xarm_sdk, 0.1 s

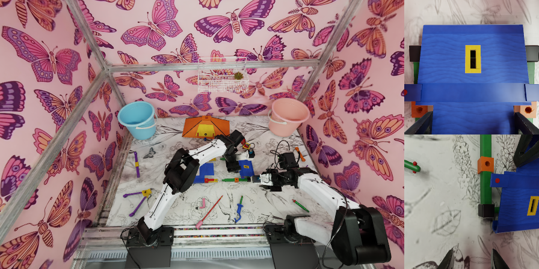R 217 -220 69, 26 43 -87, 96 0 29, 34. L 324 -113 53, 0 -40 -91, -100 0 0, 76. Camera -118 65 872, 63 0 -78, -2 -100 -2
right.set_servo_cartesian([217.3, -220.4, 68.6, 161.7, -24.3, 97.9])
right.set_gripper_position(310)
left.set_servo_cartesian([323.9, -113.3, 52.6, 180.0, -23.9, -90.0])
left.set_gripper_position(700)

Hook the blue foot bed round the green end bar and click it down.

right.set_servo_cartesian([217.5, -220.4, 68.7, 161.7, -24.3, 97.9])
right.set_gripper_position(311)
left.set_servo_cartesian([324.9, -111.4, 48.7, 180.2, -24.1, -89.7])
left.set_gripper_position(564)
